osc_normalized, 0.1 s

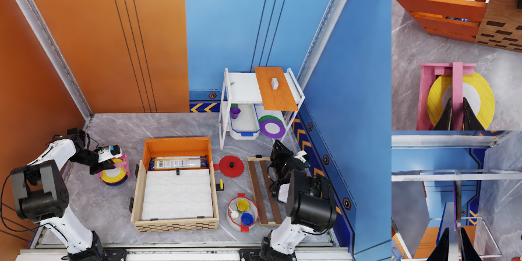R 406 -399 168, 100 -6 -3, -3 2 -100, 16. L 347 316 98, 22 -47 -85, -96 -27 -10, 14. Camera -140 -52 891, 65 0 -76, -1 -100 -1

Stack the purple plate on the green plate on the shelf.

[0.000, 0.000, 0.000, 0.000, 0.000, 0.000, 0.68, 0.001, -0.001, -0.006, 0.000, 0.000, 0.000, 1.00]
